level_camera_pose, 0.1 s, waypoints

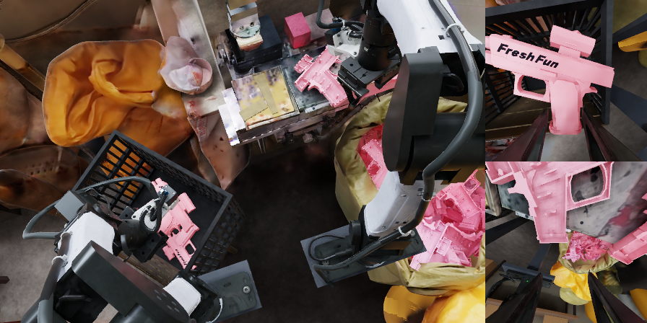R 166 631 349, 2 99 -16, 81 8 58, 62. L -284 755 101, 13 98 16, 77 1 -64, 47. Camera 694, -11 94 32, 99 12 0
R542658337502599484581508558062 L429689275513598516577501436047

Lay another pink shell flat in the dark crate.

R531657346502599484581508558074 L430709278513598516577500436032
